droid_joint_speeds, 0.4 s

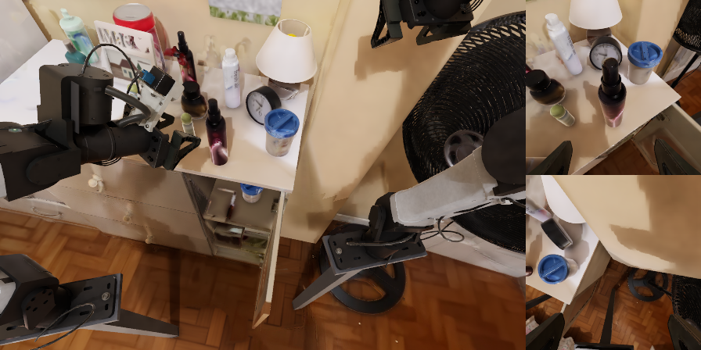R joints -12 78 98 -85 -6 -12, 275 -350 659, 44 1 -90, 2 -100 0, 92. L joints -41 64 34 -1 11 7, 242 56 518, 51 -69 -51, -81 -59 0, 76. Camera -122 -2 899, 53 -17 -83, -20 -98 7

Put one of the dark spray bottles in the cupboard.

[0.00, 0.00, 0.00, 0.00, 0.00, 0.00, 0.00, -0.08, 0.73, 0.18, 0.56, -0.06, -0.04, 0.18]
